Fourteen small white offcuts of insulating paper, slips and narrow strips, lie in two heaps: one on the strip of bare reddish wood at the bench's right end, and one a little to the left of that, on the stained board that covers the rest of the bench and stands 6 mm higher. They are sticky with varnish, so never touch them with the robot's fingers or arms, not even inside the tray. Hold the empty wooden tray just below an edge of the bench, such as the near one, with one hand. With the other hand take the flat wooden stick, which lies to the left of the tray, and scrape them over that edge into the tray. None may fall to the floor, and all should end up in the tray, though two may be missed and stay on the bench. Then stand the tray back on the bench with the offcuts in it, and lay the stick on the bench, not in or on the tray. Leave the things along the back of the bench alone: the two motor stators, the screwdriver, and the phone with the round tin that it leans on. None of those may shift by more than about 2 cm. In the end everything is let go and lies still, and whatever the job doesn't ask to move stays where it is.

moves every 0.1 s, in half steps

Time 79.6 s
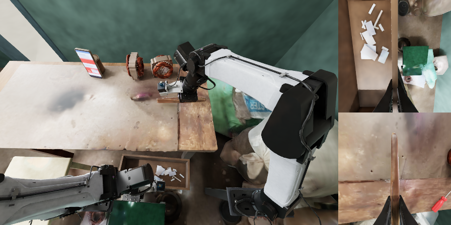C562 R511628331480598510496489599016 L476658245526596496493497400008

R462496526533504503490 L575474489506486494492
R466488531538506506490 L555456500507486495492
R469492534541508507490 L532440506507486502492
R469502528542508505490 L522422503508486506492
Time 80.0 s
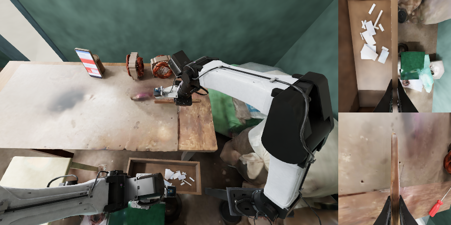C562 R508633333481596522496477597016 L485652242529596496496497400008

R469490526535506505490 L518434504510490503492
R469484528539506508490 L518426509509492501492
R474484530541506509490 L510420516510492503492
R479494526542508506490 L503406516510492505492
